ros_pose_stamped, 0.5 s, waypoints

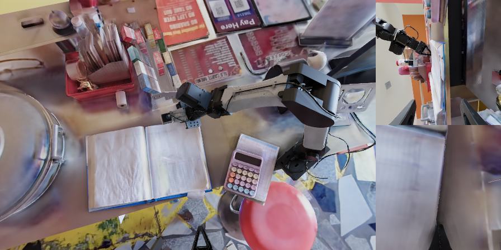R 383 -116 155, 33 46 -82, 92 -36 17, 0. L 30 57 180, 80 -57 -18, -14 13 -98, 58. Camera 154 4 910, 24 -18 -95, -62 -79 -1
right_pose: {position: {x: 0.3829, y: -0.1158, z: 0.1546}, orientation: {x: -0.775, y: -0.556, z: -0.285, w: 0.096}}
right_gripper: {position: 0.0000}
left_pose: {position: {x: 0.0298, y: 0.0567, z: 0.1800}, orientation: {x: -0.345, y: 0.688, z: -0.563, w: 0.302}}
left_gripper: {position: 0.0583}

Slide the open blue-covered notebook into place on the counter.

right_pose: {position: {x: 0.3619, y: -0.1031, z: 0.1554}, orientation: {x: -0.773, y: -0.558, z: -0.277, w: 0.120}}
left_pose: {position: {x: 0.0298, y: 0.0568, z: 0.1798}, orientation: {x: -0.345, y: 0.688, z: -0.563, w: 0.302}}
left_gripper: {position: 0.0586}
